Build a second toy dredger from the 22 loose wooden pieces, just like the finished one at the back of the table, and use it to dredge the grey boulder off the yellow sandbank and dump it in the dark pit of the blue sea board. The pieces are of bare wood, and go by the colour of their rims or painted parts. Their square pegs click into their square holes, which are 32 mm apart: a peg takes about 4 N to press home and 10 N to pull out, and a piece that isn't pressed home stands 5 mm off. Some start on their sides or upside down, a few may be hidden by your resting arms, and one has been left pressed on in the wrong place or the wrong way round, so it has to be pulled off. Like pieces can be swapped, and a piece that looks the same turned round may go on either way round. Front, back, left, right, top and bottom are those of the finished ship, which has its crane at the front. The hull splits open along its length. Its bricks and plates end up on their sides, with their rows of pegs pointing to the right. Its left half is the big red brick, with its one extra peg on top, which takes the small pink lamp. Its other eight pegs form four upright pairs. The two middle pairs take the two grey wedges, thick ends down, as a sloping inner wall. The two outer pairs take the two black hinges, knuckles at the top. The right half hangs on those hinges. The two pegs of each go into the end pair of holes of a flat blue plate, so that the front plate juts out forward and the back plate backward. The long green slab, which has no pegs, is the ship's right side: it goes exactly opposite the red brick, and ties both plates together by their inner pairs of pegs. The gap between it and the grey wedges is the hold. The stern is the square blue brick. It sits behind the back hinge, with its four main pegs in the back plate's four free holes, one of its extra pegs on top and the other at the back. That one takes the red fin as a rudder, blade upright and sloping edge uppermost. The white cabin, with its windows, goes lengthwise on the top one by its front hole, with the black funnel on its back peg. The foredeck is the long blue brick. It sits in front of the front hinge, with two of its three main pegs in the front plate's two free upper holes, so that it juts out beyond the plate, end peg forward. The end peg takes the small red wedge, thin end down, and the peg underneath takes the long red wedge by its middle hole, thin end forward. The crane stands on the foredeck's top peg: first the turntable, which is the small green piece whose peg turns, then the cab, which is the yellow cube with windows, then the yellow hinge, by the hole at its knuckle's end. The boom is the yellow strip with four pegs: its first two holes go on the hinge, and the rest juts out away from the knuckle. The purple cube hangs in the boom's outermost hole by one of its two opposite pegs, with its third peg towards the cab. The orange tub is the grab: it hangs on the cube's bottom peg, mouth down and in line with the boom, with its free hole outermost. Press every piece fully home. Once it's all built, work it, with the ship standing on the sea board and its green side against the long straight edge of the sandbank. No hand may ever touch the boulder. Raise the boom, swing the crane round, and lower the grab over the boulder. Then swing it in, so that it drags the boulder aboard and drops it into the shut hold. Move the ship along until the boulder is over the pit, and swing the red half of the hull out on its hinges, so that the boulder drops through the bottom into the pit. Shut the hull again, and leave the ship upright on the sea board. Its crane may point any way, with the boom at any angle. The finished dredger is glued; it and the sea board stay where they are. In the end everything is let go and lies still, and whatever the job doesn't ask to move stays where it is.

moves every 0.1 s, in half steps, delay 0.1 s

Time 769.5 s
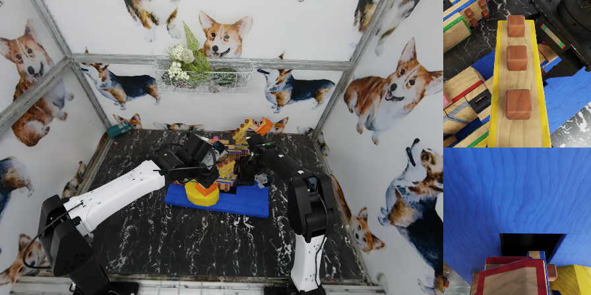C550 R517685362452587505491501400043 L497656349546579540570496428031

R490506439476490504490 L493500504505524504490
R490506439476490504490 L499498503504512502490
R490508439476490504490 L499498503501506502490
R490506439476490504490
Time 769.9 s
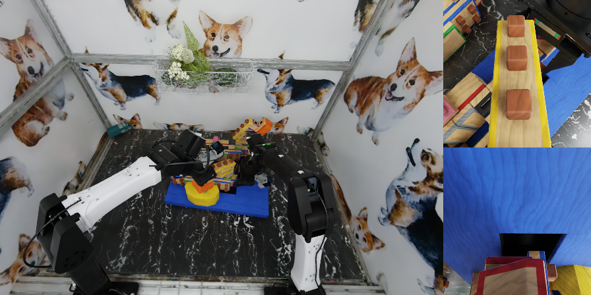C550 R517685362452587505491501400043 L495656350550579536560499420031

R490506439476490504490
R490508439476490504490
R490508439476490504490
R490506439475490502490
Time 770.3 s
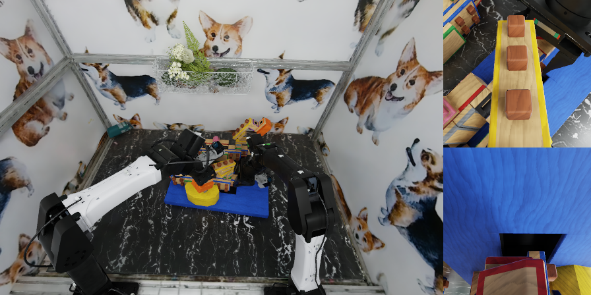C550 R517685362452588505491501400043 L495656351550579535559499419031

R490506439476490504490
R490506439476490504490 L497508499508498490490
R490506439476490504490 L496518498515498480490
R490506439476490504490 L495530496525498466490
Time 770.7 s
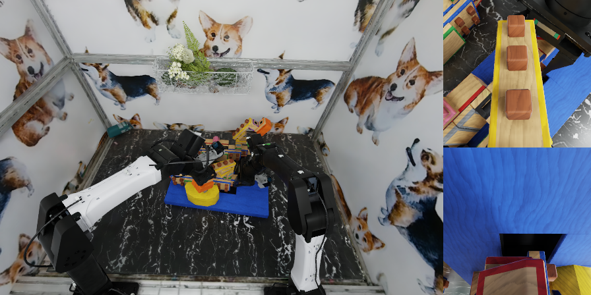C550 R517685362452588505491501400043 L495656351552578536559499419031

R490506439476490504490 L498536497531498457490
R490506439476490504490 L496534505527510458490
R490506439476490504490 L493528514523522463490
R490506439476490504490 L491518526513542477490
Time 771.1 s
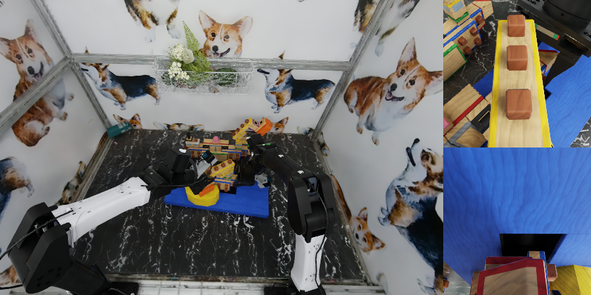C550 R517685362452588505491501400043 L494662351566560545557499418031

R490506439476490504490 L488508532511556488490
R490506439476490504490 L490504538508564494490
R490506439476490504490 L490500538509568499490
R490506439475490502490 L495500535510566500490
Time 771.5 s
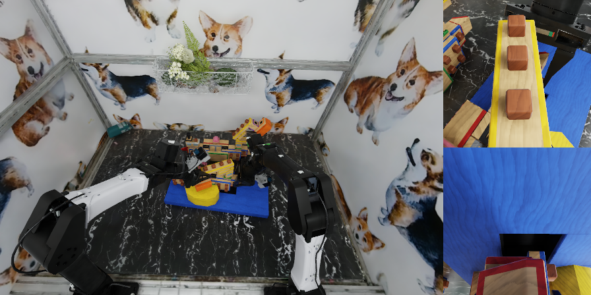C550 R517685362452588505491501400043 L491664356581553525532495405031

R490506439476490504490 L498500533510562500490
R490506439476490504490 L501498523512548499490
R490506439476490504490 L503498515513536501490
R490506439476490504490 L505498504513520501490
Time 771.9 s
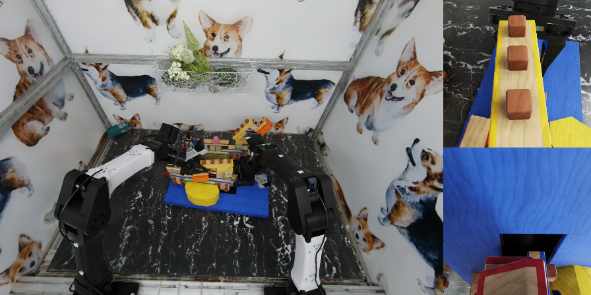C550 R517685362452588505491501400043 L490664362586552500504494400031

R490506439476490504490 L503498501510510500490
R490506439476490504490 L504498499507504500490
R490506439476490504490 L504498499
R490506439475490502490 L504498499
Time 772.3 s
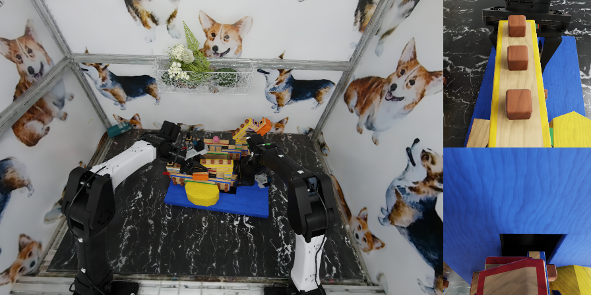C550 R517685362452588505491501400043 L490664363585552497498498400031

R490506439475490502490 L504498499
R490506439476490504490 L504498499
R490506439476490504490 L504498499
R490506439476490504490
R490506439476490504490
R490506439476490504490 L500484490501484519490
R490506439475490502490 L503470479500468536490
R490506439476490504490 L508464458496432541490
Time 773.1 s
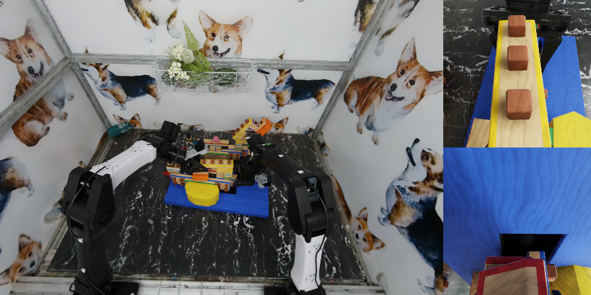C550 R517685362452588505491501400043 L490664363584554498500497400031

R490506439476490504490 L512468439492402539490
R490506439476490504490 L525484433492380517490
R490506439476490504490 L535498433492368496490
R490506439476490504490 L542512445500370478490
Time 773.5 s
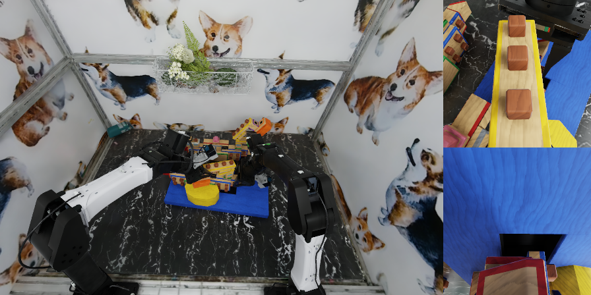C550 R517685362452588505491501400043 L493659353565569533542504409031

R490506439476490504490 L546520454509374470490
R490506439475490502490 L545522467513388469490
R490506439475490502490 L543522478517400472490
R490506439476490504490 L534518489515422476490
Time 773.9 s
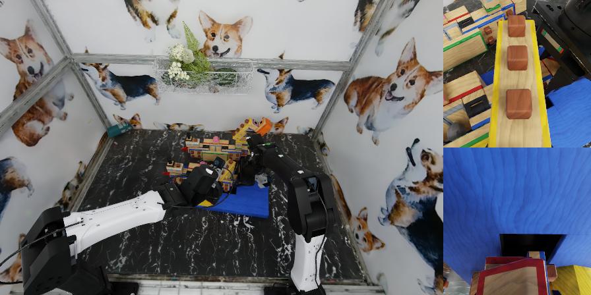C550 R517685362452588505491501400043 L502662344538561570586505449031

R490506439476490504490 L523512494514440481490
R489506440476490504490 L509506499507464486490
R490506439476490504490 L501502502502478489490
R490506439475490502490 L498498501500490493490
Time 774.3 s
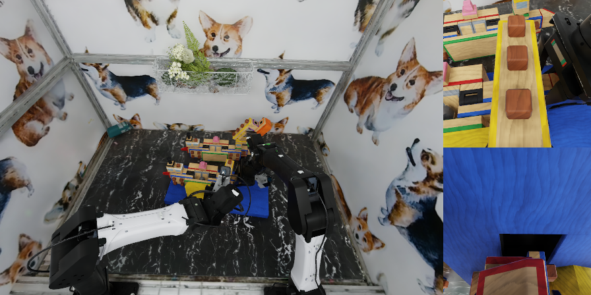C550 R517685362452588505491501400043 L507664343521552583597501475031

R490506439476490504490 L500498500499494496490
R490506439476490504490
R490506439475490502490
R490506439475490502490
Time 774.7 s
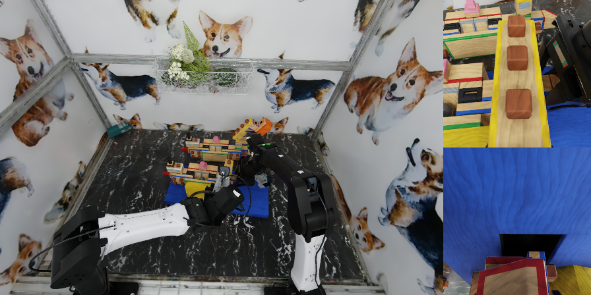C550 R517685362452588505491501400043 L508664343520552583597499477031

R490506439476490504490
R490506439476490504490
R490506439475490502490
R490506439475490502490 L498498501500500500523
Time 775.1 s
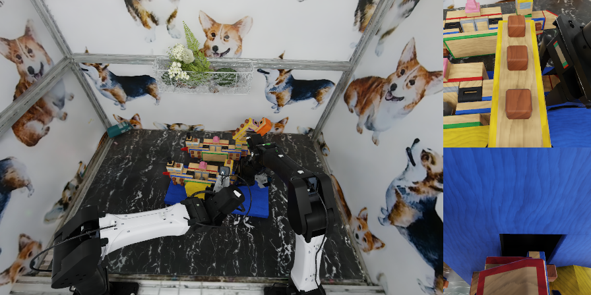C550 R517685362452588505491501400043 L508664343520552583598499478031

R490506439476490504490 L498498501500500500523
R490506439476490504490 L494472477500500500520
R490506439475490502490 L489446452
R490506439475490502490 L480416431
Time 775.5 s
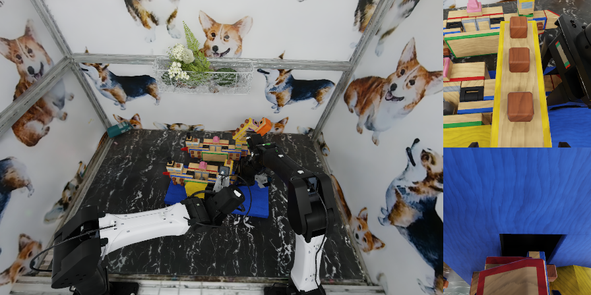C550 R517685362452588505491501400043 L507664342518553583598500479053

R490506439476490504490 L475390413
R490506439476490504490 L472394427
R490506439475490502490 L469418446
R533502488493504497490 L468462471
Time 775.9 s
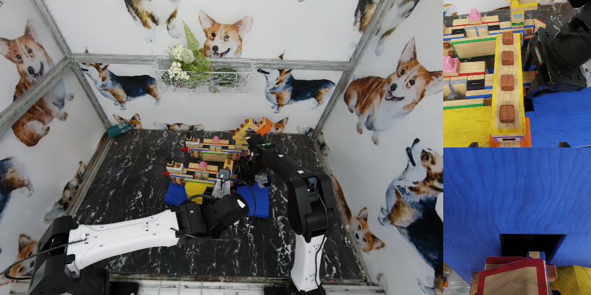C550 R517685362452588505491501400043 L507649331521551583597497477053

R577500535510516491490 L473490485497498507500
R598500531510514491490 L479496490
R611500522509514492490 L486490493
R618500517508516490490 L488488493
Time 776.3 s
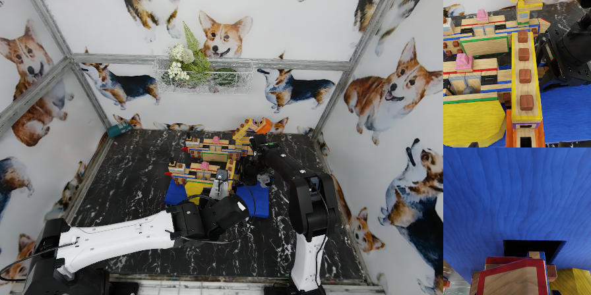C550 R521685362451587505492501400043 L505648329519553583598500478053

R617498513508516490490 L490486492
R620498506505518487490 L491488494
R634498501505518482490 L494492494
R652498496504520478490 L498500497
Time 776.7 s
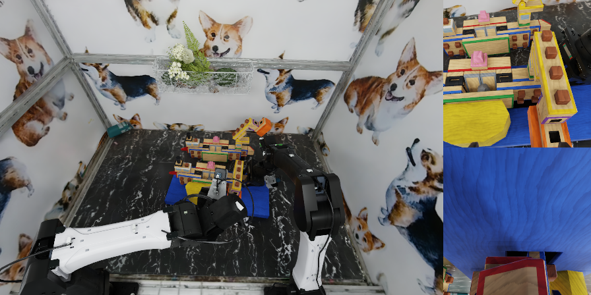C550 R526685362445584504494501400043 L504646328519552583598499478053

R661500492504520473490 L499508498
R626500483501512480490 L499510498
R574500474499502491490 L500508500
R543498478497500492490 L500506500
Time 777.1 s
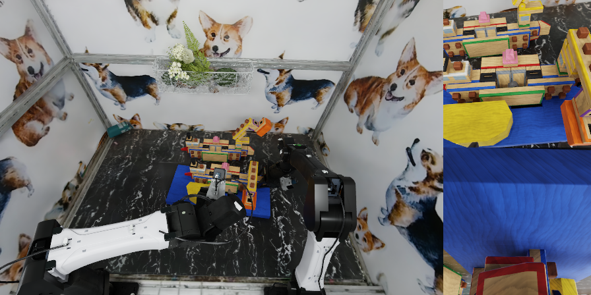C550 R542685361448585507491502400043 L503646328519552583598499478053

R538500481496504491490
R537500483496506491490
R537500483496508491490
R537500483496508491490
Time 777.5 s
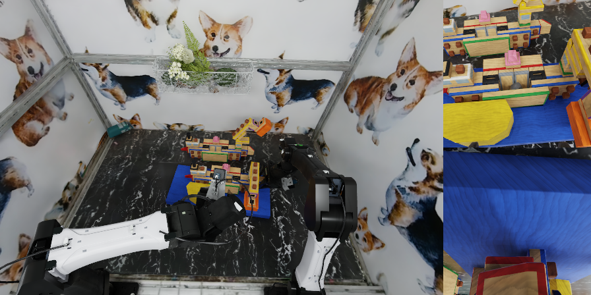C550 R542685360447585506493503400043 L503646328519552583598499478053

R537500483494508492490
R533500488496508491490
R524500493499506491490
R517498496499504491490
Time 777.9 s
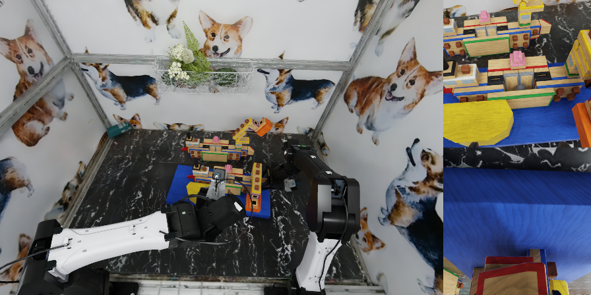C550 R545685359448585506492502400043 L503646328519552583598499478053

R512500499498504494490
R510500500498502494490
R508500502498502494490
R508500502498502494490 L520510533492496503500
R508500502498502494490 L536520567486494505500
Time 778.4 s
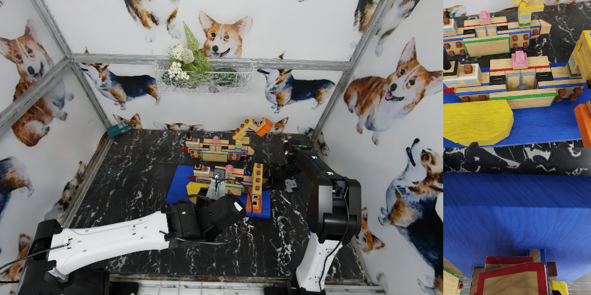C550 R546685358448585506491502400043 L503646328519552583598499478053

R508500502498502494490 L552540612477492506500
R507500503 L547560645470490508500
R504500502 L532570640468494510500
R504502502 L521574624467498508500
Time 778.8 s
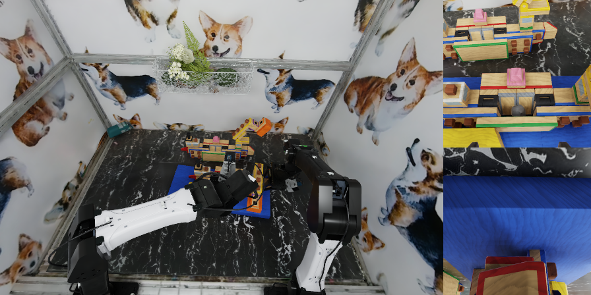C550 R546684358449586505491501400043 L511651347513560579599498486053

R502502503 L509564581473502506500
R502502503 L505548557479504505500
L502530525485506503500
L504514509489506502500
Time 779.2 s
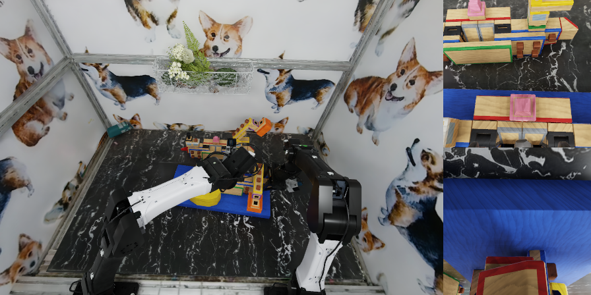C550 R547685358450587505491500400043 L512660361509569572599499489053

L506508501494504502500
L503506505
L503508505
L503510505
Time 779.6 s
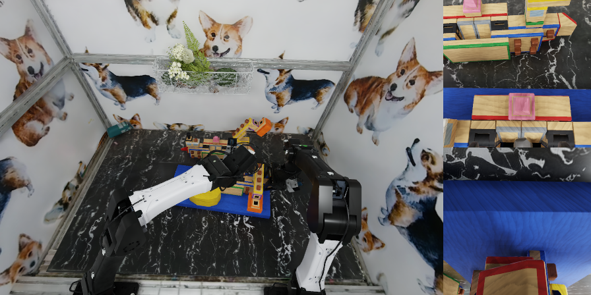C550 R547685358451587505491500400043 L513660361510570571599499487053

R498500504 L502508506
R498500504 L499506506
R498500504 L498502504
L498498504
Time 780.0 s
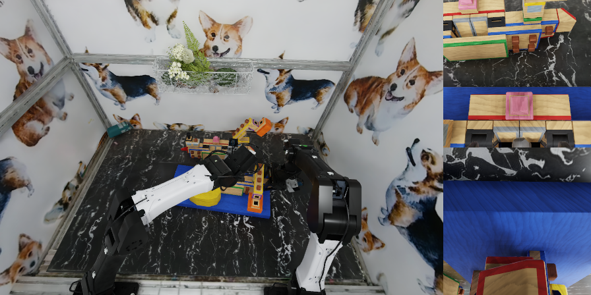C550 R547685358451587505491500400043 L513662362510571569599500486053

R498500504
hold
hold
hold
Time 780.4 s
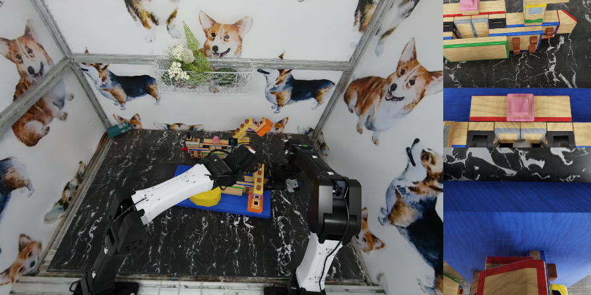C550 R547685358451587505491500400043 L513661362510571569599500487053

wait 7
L501518512
L504536524
L506552534
L509560535
L508548523
L511538519
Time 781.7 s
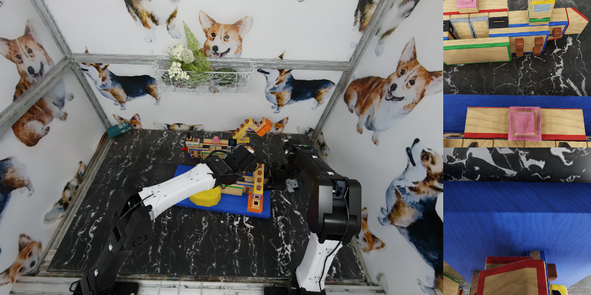C550 R547685358451587505491501400043 L513668367508572569599501488053

L511530517
L510530518
L506532516
L505528511
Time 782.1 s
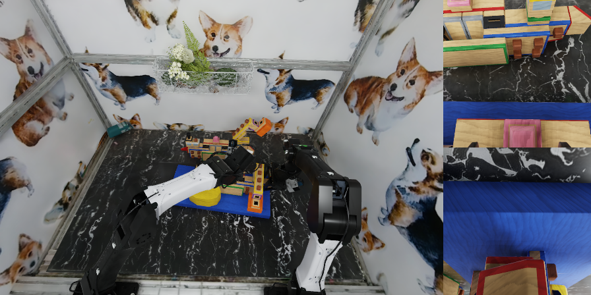C550 R547685358451587505491501400043 L514672370509571570599500488053

L506524508
L507522507
L506524508
L504526509
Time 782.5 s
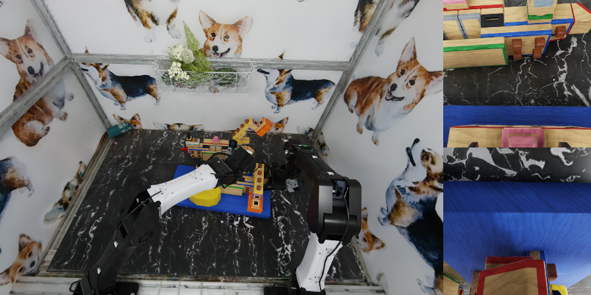C550 R547685358451587505491501400043 L514675371509571570599500487053

L503522508
L503518505
L503514501
L503512498
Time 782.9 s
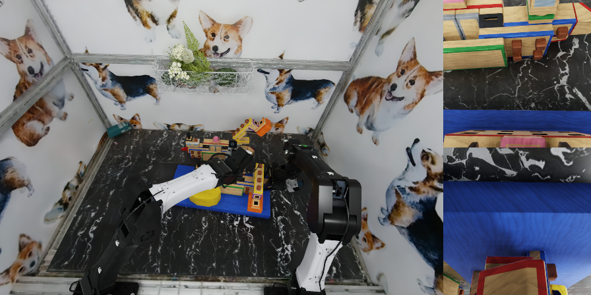C550 R547685358451587505491501400043 L514677372509571570599500487053

L502512499
L502512499
L502510499
L502504499
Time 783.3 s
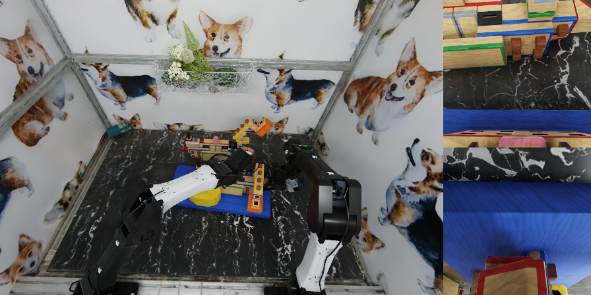C550 R547685358451587505491501400043 L515678372509571569599500487053

hold
hold
hold
L500500500500500500460
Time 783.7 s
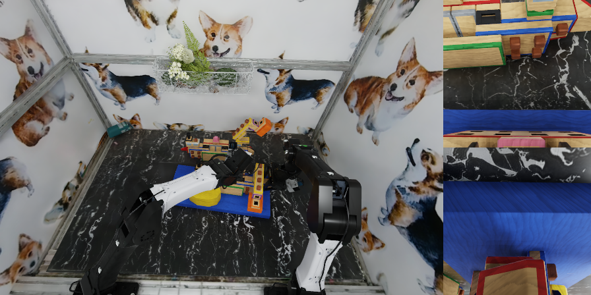C550 R547685358451587505491501400043 L515678372510571569599499487053

L500500500500502500460
L500500500500500500466
L497500499500500500470
L497500499500500500470
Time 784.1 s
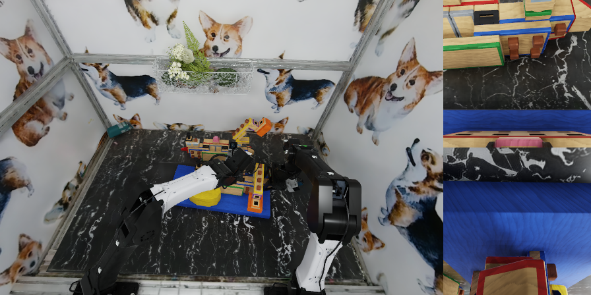C550 R547685358451587505491501400043 L515678372510571569599499486031

L497500499500500500470
L498494497512500499490
L497488495525500498490
L496482491540498495490
L497478488547498495490
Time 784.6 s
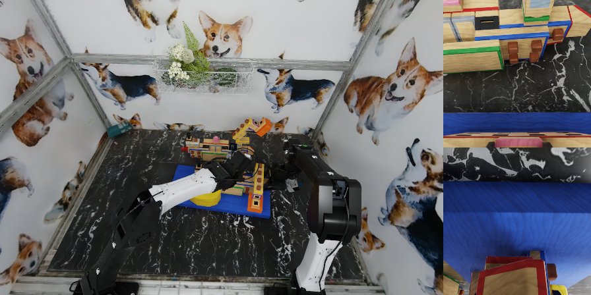C550 R547685358451587505491501400043 L515677372512566574599498486031

L495476489550496495490
L491474490551494497490
L491474487540494499490
L491474487532494500490
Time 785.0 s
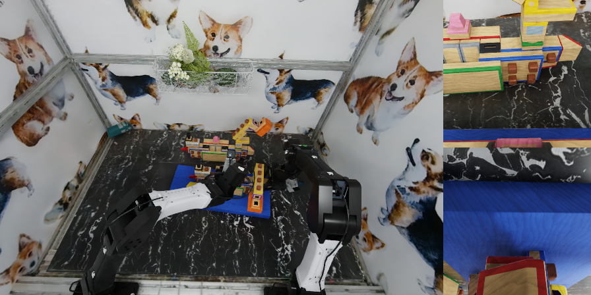C550 R547685358451587505491501400043 L515676372515545588599497484031

L491478487519494504490
L491478490512494504490
L491480490508494504490
L492480488506494506490
